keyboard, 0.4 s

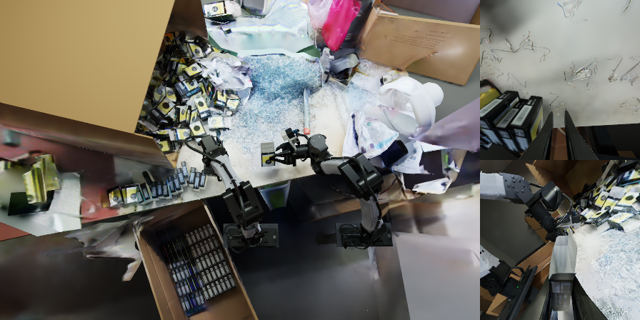R 128 1323 369, -99 3 -12, -9 58 81, 22. L -100 1394 317, -10 100 0, 99 10 -6, 15. Camera 1437, 0 97 26, 100 0 0

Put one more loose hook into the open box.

R> x2 L> a3 f11 w1
